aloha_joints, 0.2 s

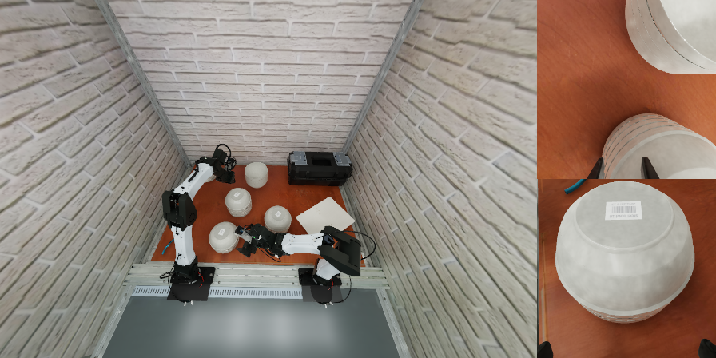R joints 68 88 38 15 -4 -4, 144 78 87, 23 78 -58, 96 -28 0, 93. L joints -12 119 112 -61 12 1, 470 169 153, 31 -27 -91, -30 -94 18, 24. Camera -112 -50 877, 64 0 -77, 1 -100 1
[-0.207, 2.079, 1.952, -1.064, 0.202, 0.019, 0.25, 1.188, 1.534, 0.655, 0.255, -0.077, -0.070, 1.00]

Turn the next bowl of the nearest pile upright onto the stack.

[-0.039, 1.922, 1.709, -1.131, 0.353, 0.085, 0.26, 1.188, 1.534, 0.655, 0.255, -0.077, -0.070, 1.00]
